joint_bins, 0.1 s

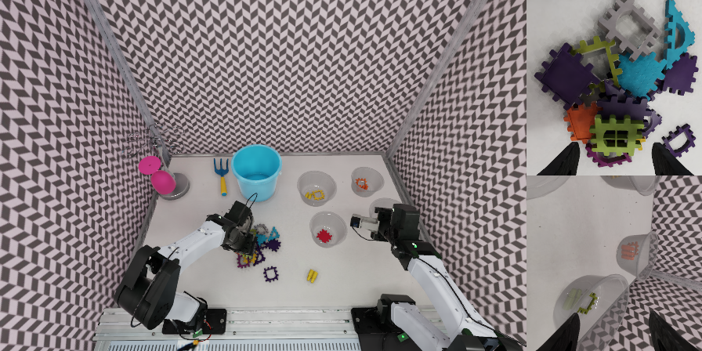R joints -4 53 31 -17 2 -87, 300 -326 143, 77 -8 -64, 63 -8 77, 63. L joints -29 82 46 -40 9 -13, 228 148 54, 11 -25 -96, -31 -93 21, 66. Camera -103 74 892, 63 1 -78, 0 -100 -1

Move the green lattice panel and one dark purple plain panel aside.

130 119 124 126 129 128 175 128 131 127 131 128 128 183
